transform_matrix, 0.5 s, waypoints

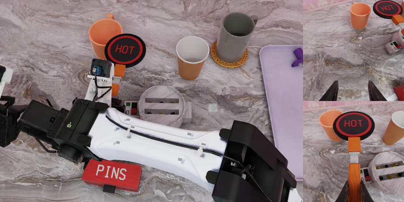R 293 106 132, 77 -15 -62, -18 -98 1, 17. L 262 290 165, 69 -32 -65, -42 -91 0, 46. Camera -5 1 723, 45 2 -89, 1 -100 -2
right matrix: 0.613 -0.179 0.769 0.293 -0.100 -0.984 -0.150 0.106 0.784 0.015 -0.621 0.132; gripper: 0.017
left matrix: 0.593 -0.421 0.686 0.262 -0.276 -0.907 -0.318 0.290 0.756 0.000 -0.654 0.165; gripper: 0.046

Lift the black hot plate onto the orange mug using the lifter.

right matrix: 0.618 -0.060 0.784 0.335 -0.024 -0.998 -0.057 0.120 0.785 0.017 -0.619 0.132; gripper: 0.000
left matrix: 0.594 -0.421 0.686 0.262 -0.275 -0.907 -0.318 0.290 0.756 0.000 -0.655 0.165
